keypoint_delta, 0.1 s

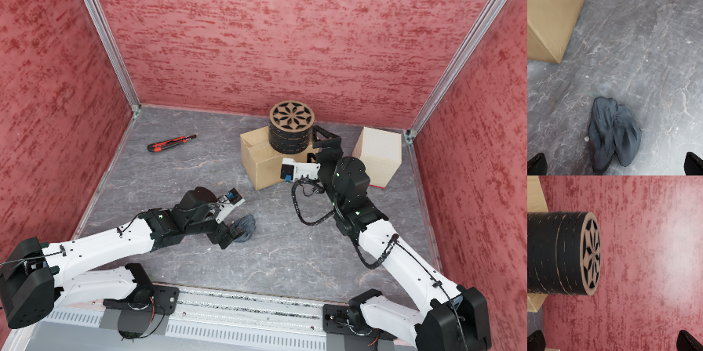R 147 592 506, -27 8 96, -2 -100 8, 95. L -69 786 379, 60 69 41, 57 0 -82, 96. Camera 904, 2 83 56, 100 -3 0

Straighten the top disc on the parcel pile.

done
